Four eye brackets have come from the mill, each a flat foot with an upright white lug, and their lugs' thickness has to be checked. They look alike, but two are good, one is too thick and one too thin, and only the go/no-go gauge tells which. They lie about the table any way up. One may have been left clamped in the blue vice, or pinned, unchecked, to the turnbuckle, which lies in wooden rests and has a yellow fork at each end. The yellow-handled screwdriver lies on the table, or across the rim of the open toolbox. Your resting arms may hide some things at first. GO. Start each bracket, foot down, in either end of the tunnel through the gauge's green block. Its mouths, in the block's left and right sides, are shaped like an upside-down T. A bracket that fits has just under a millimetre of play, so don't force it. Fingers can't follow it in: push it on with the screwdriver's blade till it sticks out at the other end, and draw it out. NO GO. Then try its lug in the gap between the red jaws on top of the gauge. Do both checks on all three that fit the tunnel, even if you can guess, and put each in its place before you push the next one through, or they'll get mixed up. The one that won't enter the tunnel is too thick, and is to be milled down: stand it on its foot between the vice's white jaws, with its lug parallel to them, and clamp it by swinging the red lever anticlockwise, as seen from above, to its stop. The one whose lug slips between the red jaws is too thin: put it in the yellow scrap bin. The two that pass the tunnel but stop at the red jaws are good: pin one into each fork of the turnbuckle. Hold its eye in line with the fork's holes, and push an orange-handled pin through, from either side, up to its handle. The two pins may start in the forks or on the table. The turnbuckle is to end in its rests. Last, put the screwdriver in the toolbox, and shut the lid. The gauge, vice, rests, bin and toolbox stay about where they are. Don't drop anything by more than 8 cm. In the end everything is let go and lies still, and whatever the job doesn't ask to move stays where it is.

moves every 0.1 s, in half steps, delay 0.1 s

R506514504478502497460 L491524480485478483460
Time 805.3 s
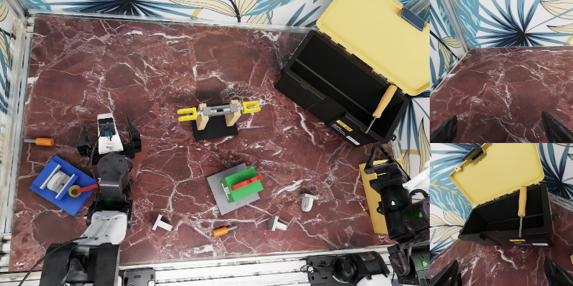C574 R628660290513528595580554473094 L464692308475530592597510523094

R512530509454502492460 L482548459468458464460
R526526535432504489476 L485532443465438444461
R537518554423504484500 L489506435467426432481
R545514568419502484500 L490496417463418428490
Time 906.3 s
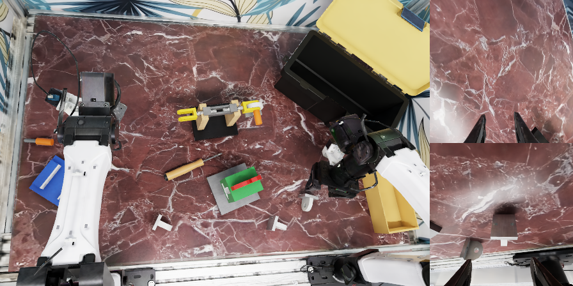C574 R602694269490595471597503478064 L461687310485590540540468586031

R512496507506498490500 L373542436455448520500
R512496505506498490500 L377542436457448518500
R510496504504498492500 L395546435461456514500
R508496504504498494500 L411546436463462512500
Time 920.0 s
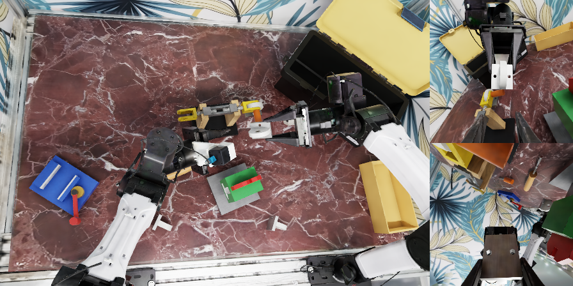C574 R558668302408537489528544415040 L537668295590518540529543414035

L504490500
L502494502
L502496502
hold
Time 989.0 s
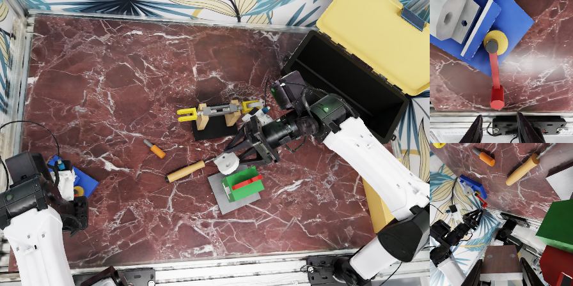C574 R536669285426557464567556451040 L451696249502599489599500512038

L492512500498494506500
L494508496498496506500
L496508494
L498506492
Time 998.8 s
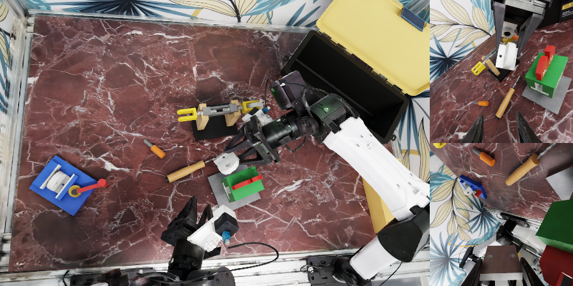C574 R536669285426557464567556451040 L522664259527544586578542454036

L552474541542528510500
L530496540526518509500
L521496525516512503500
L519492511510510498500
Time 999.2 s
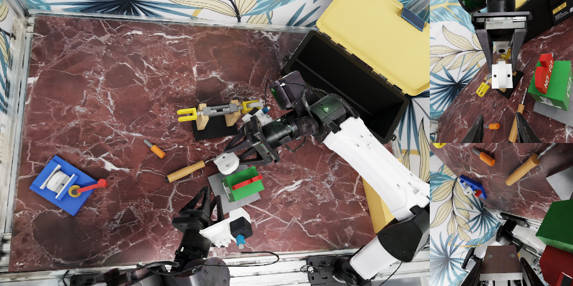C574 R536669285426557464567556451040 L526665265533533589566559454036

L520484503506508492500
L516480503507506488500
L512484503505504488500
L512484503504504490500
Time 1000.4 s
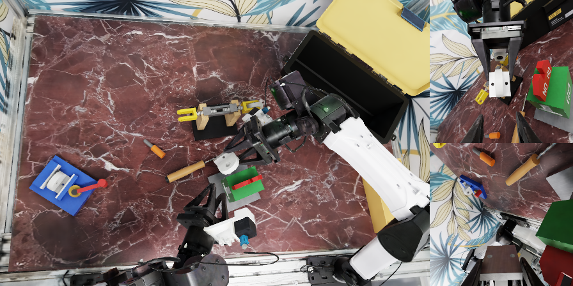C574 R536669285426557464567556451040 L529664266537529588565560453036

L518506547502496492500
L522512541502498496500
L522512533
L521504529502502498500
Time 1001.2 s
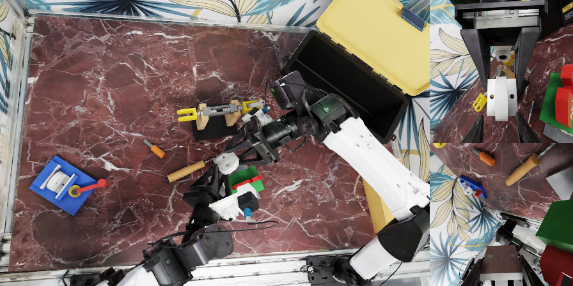C574 R536669285426557464567556451040 L532670277533529590567559456036

L514486505
L512488505
L510488504
L508490504
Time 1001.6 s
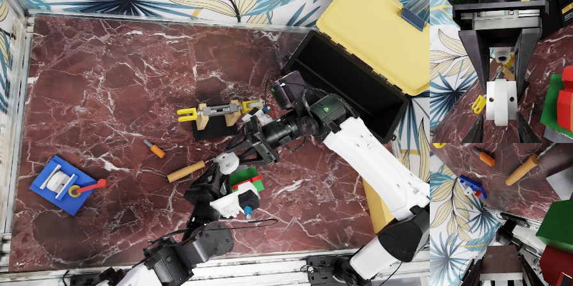C574 R536669285426557464567556451040 L532669278534529590567559455036

L506488502
L504488502
L504492502
L502498500
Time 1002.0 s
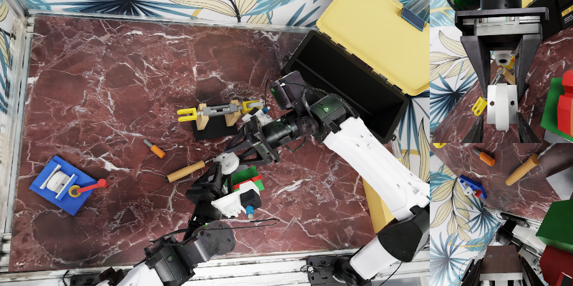C574 R536669285426557464567556451040 L533668278535528590567559456036

hold
hold
hold
L500502500500500500464
L500502500500500500464
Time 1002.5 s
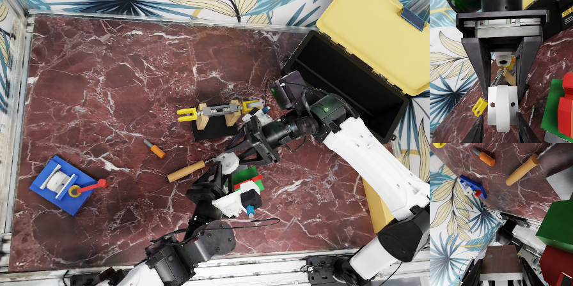C574 R536669285426557464567556451040 L533668278535528590567559456026

L498502500500500500486
L498500500500498500490
L498500500500498500490
L498500500500498500490
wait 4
R502502500498500498521
R502502500498500498520
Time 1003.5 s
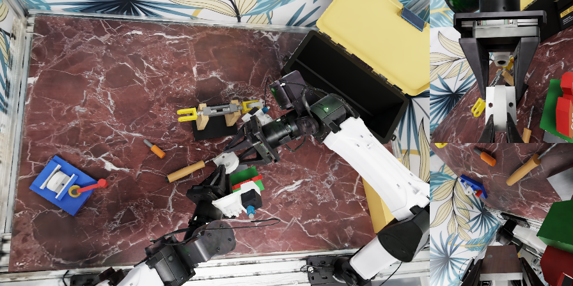C574 R536669285426557465567556452040 L534668278535528589567559455012

R502502500498500498519
hold
hold
hold
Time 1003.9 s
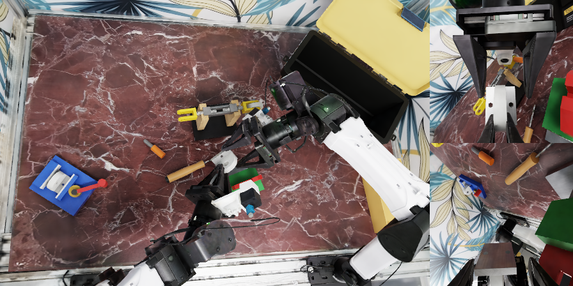C574 R536669284426557464567555451059 L533668278533528590568559456012

hold
R498504502
R518494503496498498500
R538484502494498496500
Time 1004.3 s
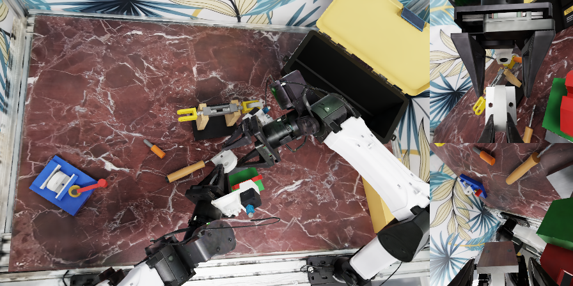C574 R536668285426557464567556451059 L533668278533528590568559456012

R552476509494498496500
R558474509494496498500
R564474509500492502500 L493532476478516507490
R572478507506488504500 L484566453455528516490
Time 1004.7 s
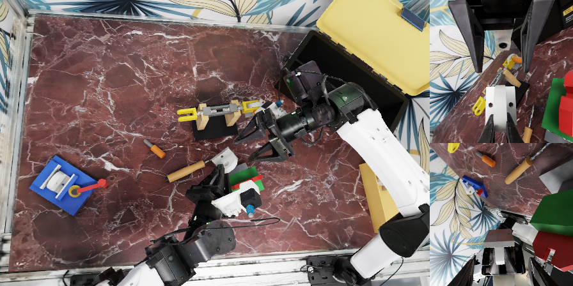C574 R544663288427558465567556451059 L533669278534529589567559455012

R586506492519480513500 L462578426439536513490
R595530479531470520500 L442582409431538509490
R582540468551454530500 L431582395430538503490
R562524467570442541500 L426586384430540501490
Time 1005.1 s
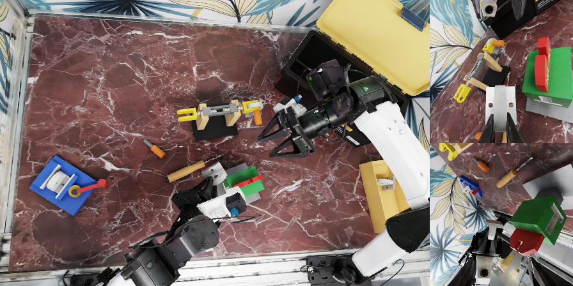C574 R557666289427559465568562461059 L526675270545549575558547434012

R539512472586434550500 L431588393434538499490
R531512475590430552500 L441586401436538497490
R527516479591430554500 L481582435440534503490
R525518485593432557500 L520578463444532507490
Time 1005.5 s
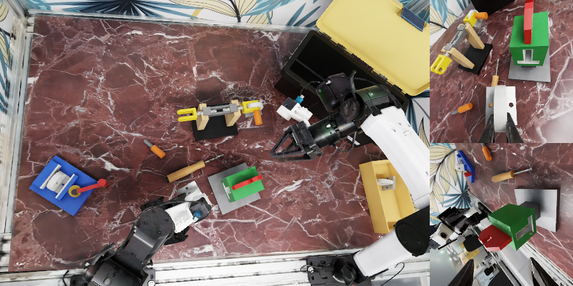C574 R565672286427558463560580507059 L512682261552564556555525420012

R523520485593432559500 L563554487458530504490
R519516487595434559500 L582520510476522499490
R515516489597434561500 L583494518492516494490
R513520487597436561500 L577482526498510490490
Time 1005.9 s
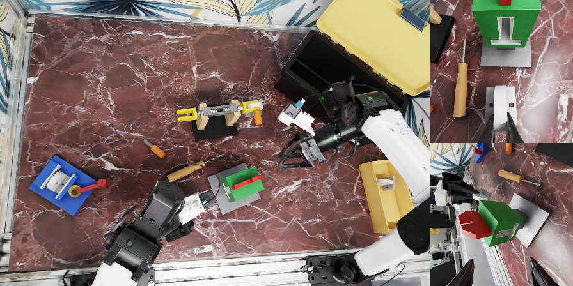C574 R570678285426556463530577555059 L519694259553580530543505410012

R509522488597438561500 L557486525500504492490
R506524490597440559500 L543492520
R502526492595444557500 L527494513
R498528492591446556500 L515494511
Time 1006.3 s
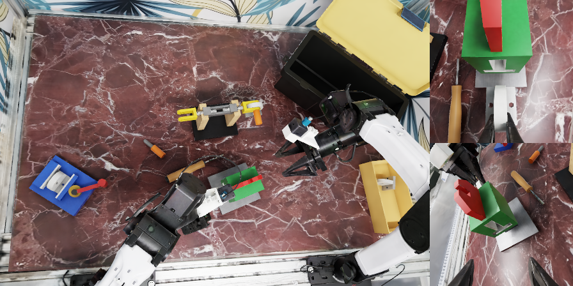C574 R572684283424553463491547588059 L528693261556578527540503408012

R492528492576456548500 L508494506
R486526491562466541500 L504494504
R479526483539478530500 L504496504
R473524473519488521500 L504496504
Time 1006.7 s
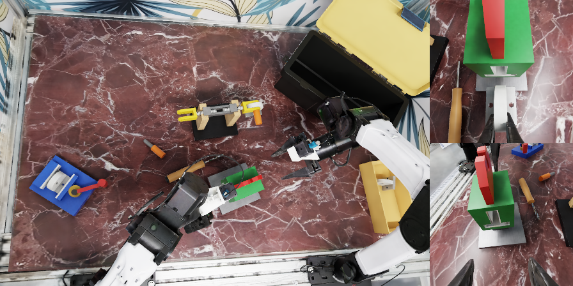C574 R573690283422552466465509593059 L529692262556578527541503409012

R477512477507494516500 L504496502
R481498481501496512500 L504498502
R488488489500500510500
R491488488496500510500
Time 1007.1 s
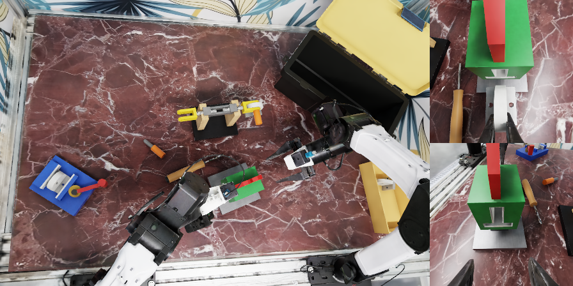C574 R571693281421551466461501592059 L529692263557577528540503409012

R493488488496500508500
R493488486494500508500
R495490486494500506500
R495492486496500504500
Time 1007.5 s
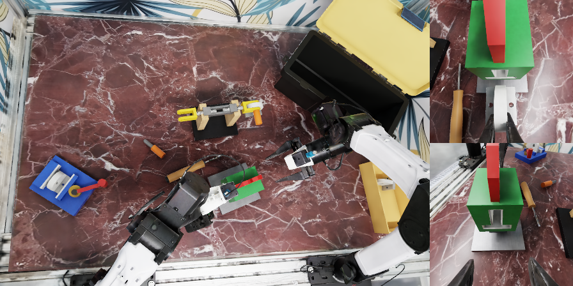C574 R570693281420549466461500592059 L530692263557577528540503409012

R498494490
R500494494
R500496500
hold
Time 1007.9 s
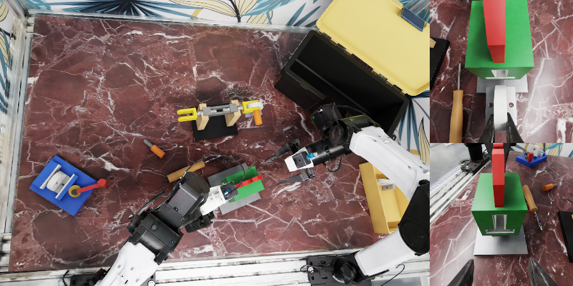C574 R570692280419547465461500592059 L530692263557577528540503409012

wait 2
L504498502
L510496504498500496490
L514498507
L518500507498500494490
L514498503498500494490
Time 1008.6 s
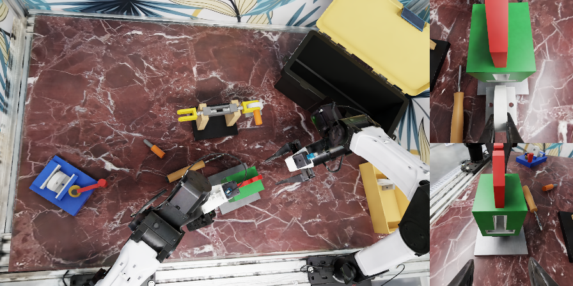C574 R570692280419547465461500592059 L531692264557577528540503408012

L510496500
L506496500
L504496498
L504498498
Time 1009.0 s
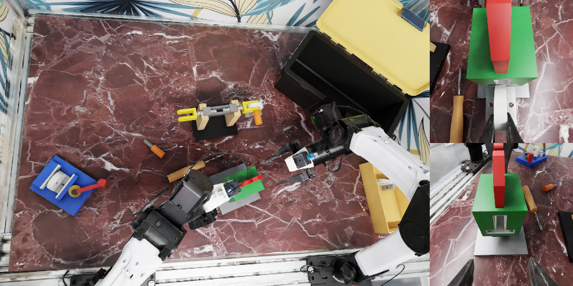C574 R570692280419547465461500592059 L532692264558577528540503409012

L504498496
L502498496
hold
hold
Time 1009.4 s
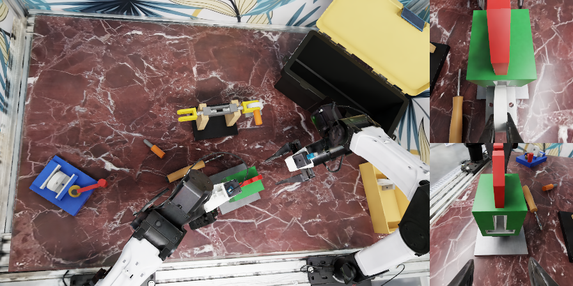C574 R570692280419547465461500592059 L532692264559576528540502409012

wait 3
L500498502
L500496504500502500490
L502494504
L504492506
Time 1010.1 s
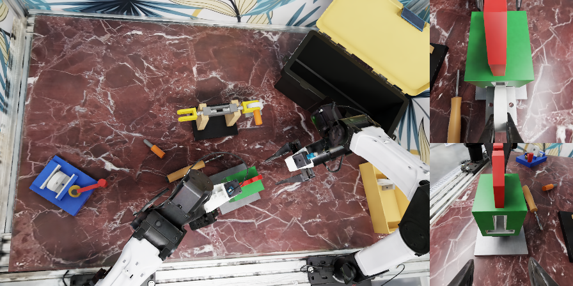C574 R570692280419547465461500592059 L532691264559576527540501408012

L508492506
L512492509
L517494511
L521494513
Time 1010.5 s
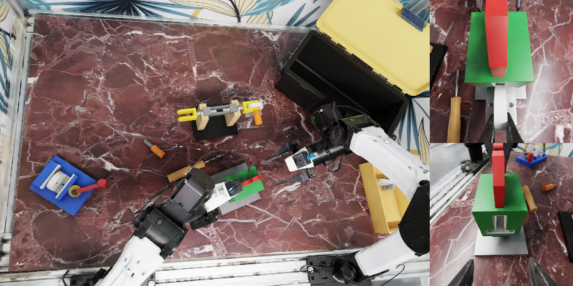C574 R570692280419547465461500592059 L533691264559577526540500408012

L519492513
L521492513
L521494511
L521496511
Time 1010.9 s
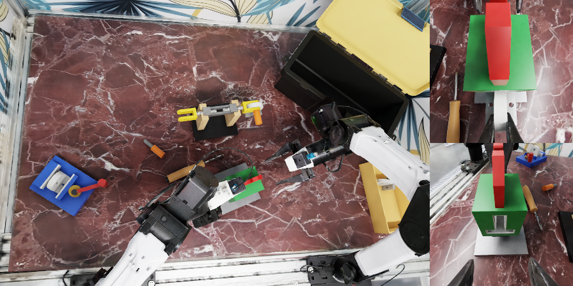C574 R570692280419547465461500592059 L534692265559577525539500408012

L521496511
L521498511
L519498511
L514498509
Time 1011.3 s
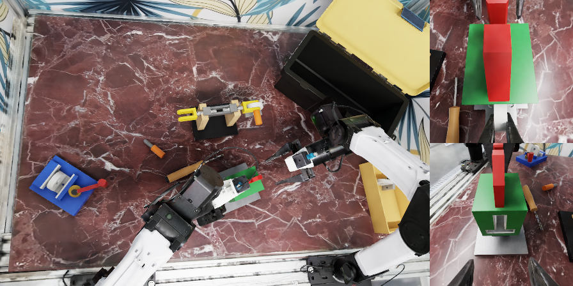C574 R570692280419547465461500592059 L537692266559576526539500408012

L508498504
L506498504
L506498504
L504500504
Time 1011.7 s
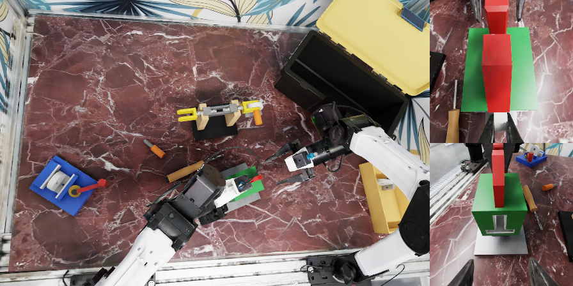C574 R570692280419547465461500592059 L538692266559576526539501408012

L502498502
L500500502
hold
L500500502500500500518
L500500502500500500518
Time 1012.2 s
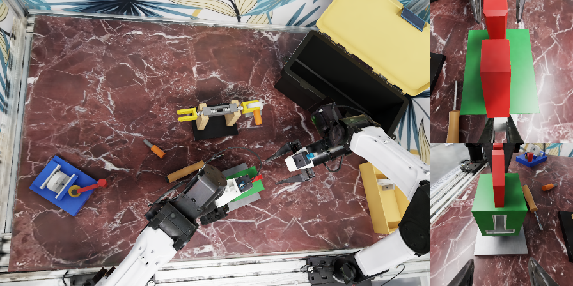C574 R570692280419547465461500592059 L538692266559576526539501408013

L500500502500500500514
L496508496
L496508496
L496508496
L479498483494500506500
L459488472490500510500
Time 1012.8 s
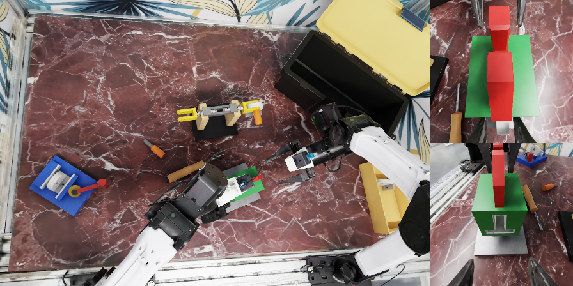C574 R570692280419547465461500592059 L539691267560575527539502408028

L448468463492502508500
L444446463496508502500
L421456482502510496527
L402476499504512494527
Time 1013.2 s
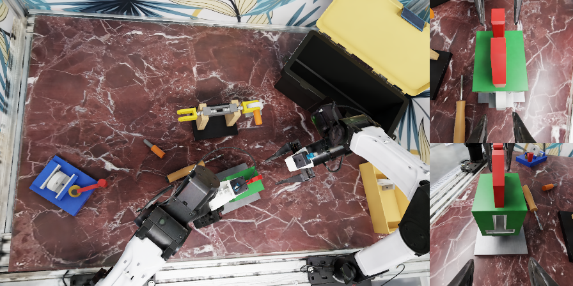C574 R570692280419547465461500592059 L533685265560575527539502408034

L380528530504506498515
L378570544504504500500
L404604545498502502500
L434610545498502500500
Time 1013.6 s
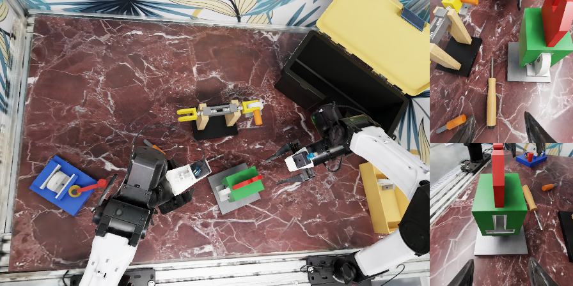C574 R570692280419547465461500592059 L512687275558574534547504412055

L483588523498508498500
L510570506496508496500
L516538495498506496500
L513520489498506496500
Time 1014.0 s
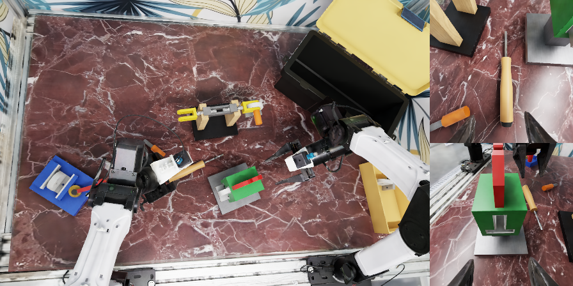C574 R570692280419547465461500592059 L507702280557576531547501412055

L507508486
L505508484
L505510480494502498500
L503512480494502498500
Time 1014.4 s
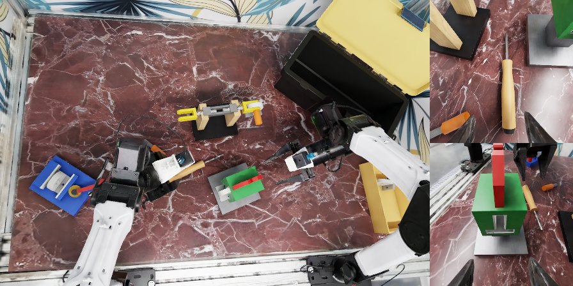C574 R570692280419547465461500592059 L507702281558575532546503411055

L503510480494502498500
L503506486
L502500492
L500500496
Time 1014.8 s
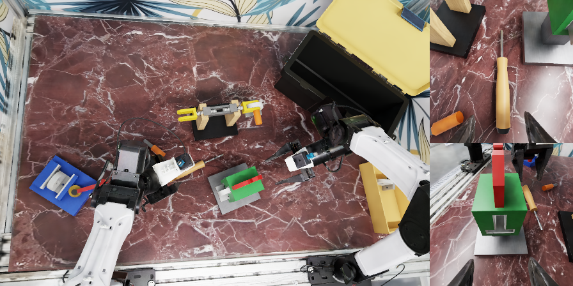C574 R570692280419547465461500592059 L508704279558575530545501411055

hold
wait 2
L512510509502500500500
L523520521506500498500
L529532525504500500500
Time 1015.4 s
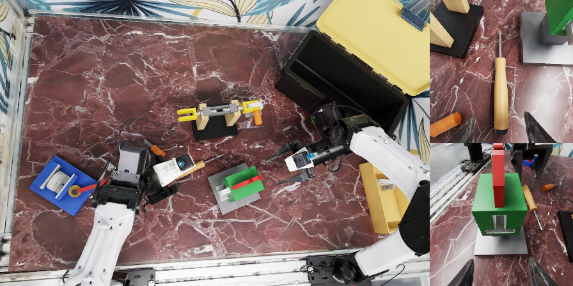C574 R570692280419547465461500592059 L509704278559575530544500410055

L527540527
L521538527
L519534527504494502500
L515534525502494504500
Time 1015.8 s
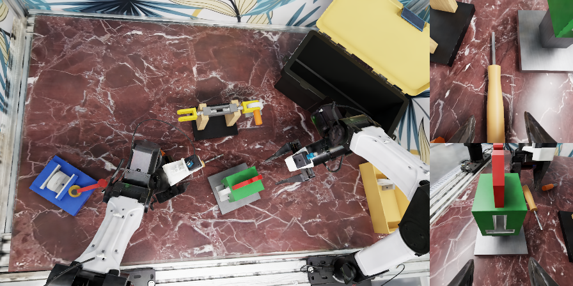C574 R570692280419547465461500592059 L514710279561575527542499409055

L513534525500494504500
L507524520502494504500
L501514520504494504500
L497504520506494502500
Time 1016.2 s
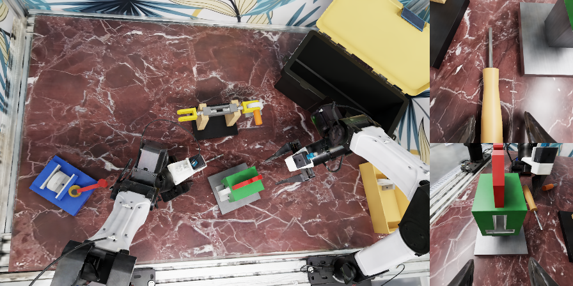C574 R570692280419547465461500592059 L517714280561575526542497409055

L495506518504496504500
L495506514504496504500
L495508514502496504500
L495506512
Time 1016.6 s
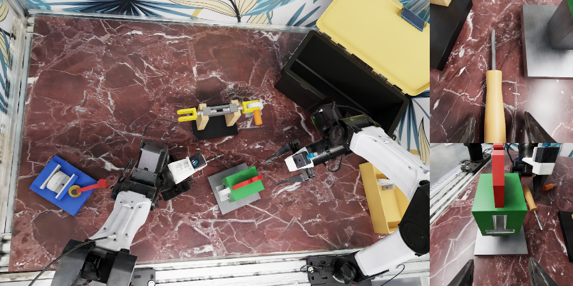C574 R570692280419547465461500592059 L517714281560575527543498410055

L498504510
L498502506
L498502504
hold
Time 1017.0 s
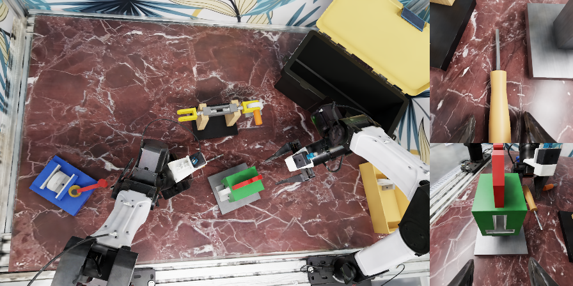C574 R570692280419547465461500592059 L517715282559575529544500410055

hold
hold
hold
hold
L498500498498500500460
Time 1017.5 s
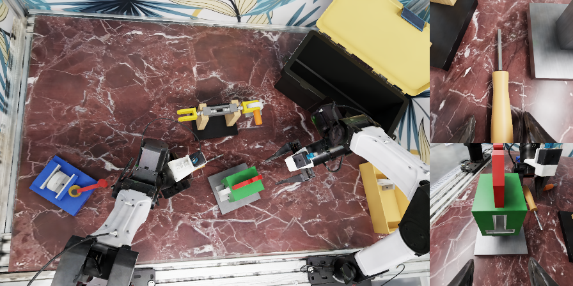C574 R570692280419547465461500592059 L517715283559575529544500410055

L498500498500500500460
L498500496498500500464
L500502496498500500480
L500500496500500500480
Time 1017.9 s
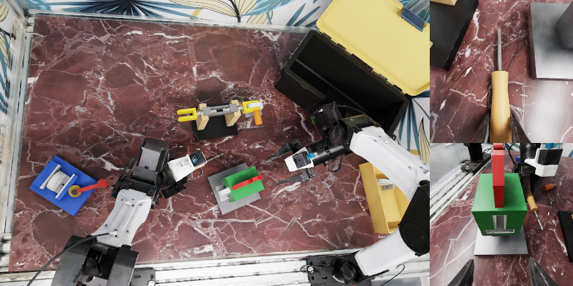C574 R570692280419547465461500592059 L516715283559576529544500410021

L500500496500500500480
hold
L500502496
L500502496
hold
L497486484492500502490
L493472472486500503490
L484444455484502505490
L480416453490506504490
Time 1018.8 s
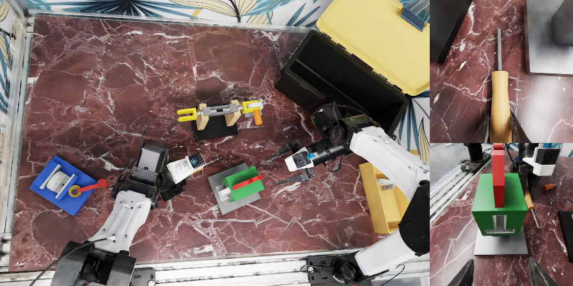C574 R570692280419547465461500592059 L515714279557578525545496411021

L462408418496512500490
L442418379500518496490
L429442358500514494490
L431464352500510492490
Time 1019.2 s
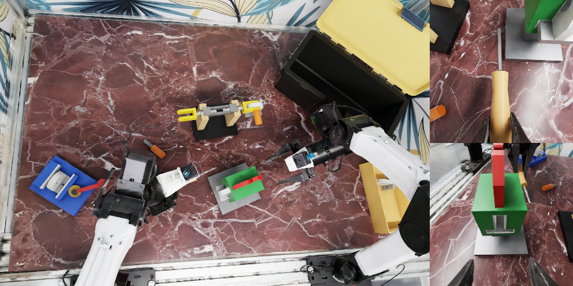C574 R570692280419547465461500592059 L508700268556579525544498410021

L475476393504510492490
L515478431508512492490
L550482468508516492490
L554486497506512492490
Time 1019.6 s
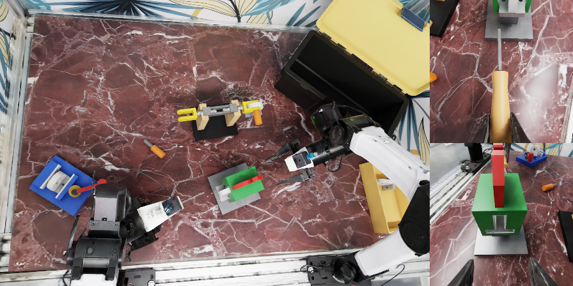C574 R570692280419547465461500592059 L502696253557577528542502409021

L535492512504504494490
L517490521506498496490
L507490520508496496490
L505488518508498496490
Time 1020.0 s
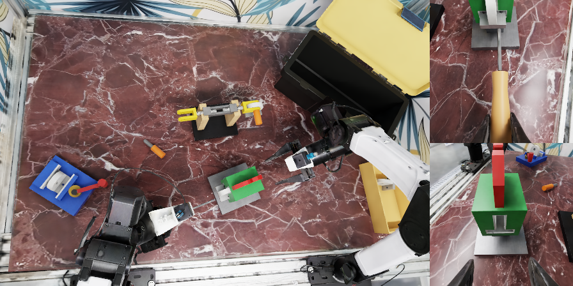C574 R570692280419547465461500592059 L507696251559577525538500408021

L505488516508498496490
L505488514508500496490
L505490512506500496490
L504492508
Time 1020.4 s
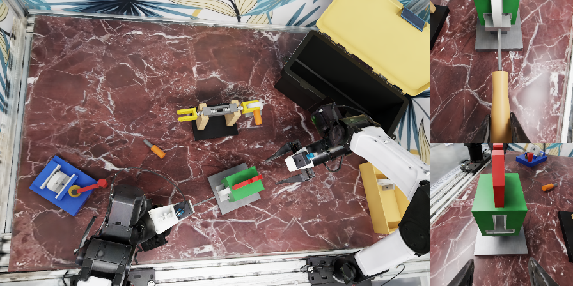C574 R570692280419547465461500592059 L507696253559576527539501408021

L504494504
L502496502
L502496500
L502496500
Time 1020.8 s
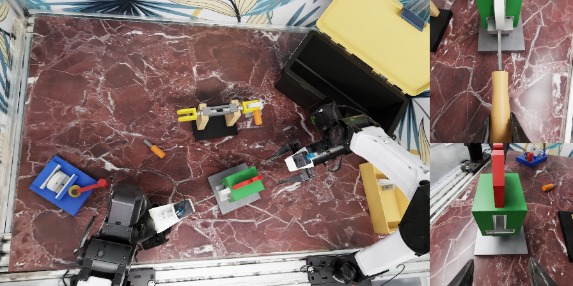C574 R570692280419547465461500592059 L507695253560575528539503408021

L502496498
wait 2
L506500500
L510502504
L516504507
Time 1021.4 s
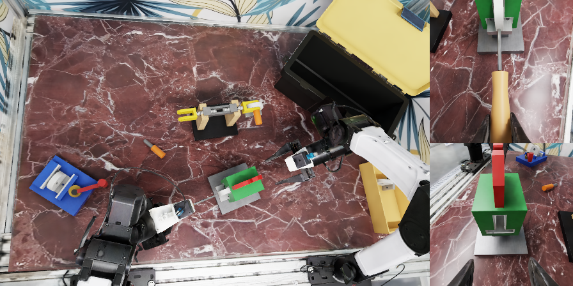C574 R570692280419547465461500592059 L508695253560575527539502408021

L516506509
L513506511
L511506513
L511506515502496504490
